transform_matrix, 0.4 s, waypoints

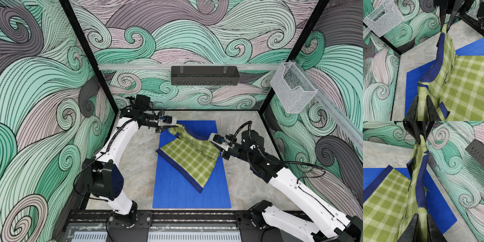R 264 -82 299, 61 70 -36, 77 -43 47, 11. L 339 85 321, 10 -92 -38, -86 11 -49, 11. Camera -135 57 899, 65 0 -76, 0 -100 0
right matrix: -0.173 0.771 0.613 0.264 0.562 -0.434 0.704 -0.082 0.809 0.467 -0.358 0.299; gripper: 0.011
left matrix: -0.495 -0.862 0.104 0.339 -0.383 0.109 -0.917 0.085 0.780 -0.494 -0.384 0.321; gripper: 0.011

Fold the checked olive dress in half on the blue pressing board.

right matrix: -0.337 0.688 0.643 0.255 0.497 -0.450 0.742 -0.084 0.800 0.569 -0.190 0.370; gripper: 0.000
left matrix: -0.580 -0.798 0.162 0.306 -0.323 0.042 -0.946 0.089 0.748 -0.601 -0.282 0.385; gripper: 0.000
